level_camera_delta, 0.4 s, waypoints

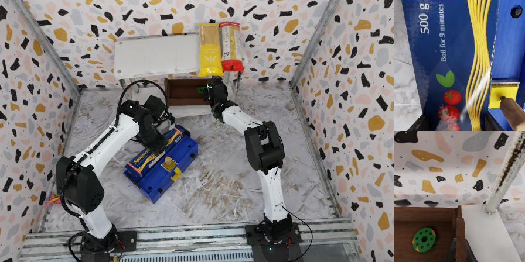R 78 803 748, -3 40 92, 100 1 3, 6. L -157 796 424, 9 99 8, 77 -2 -63, 56. Camera 949, 0 85 53, 100 0 0

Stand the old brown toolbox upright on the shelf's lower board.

R500500500500500500494 L499512498504499497459
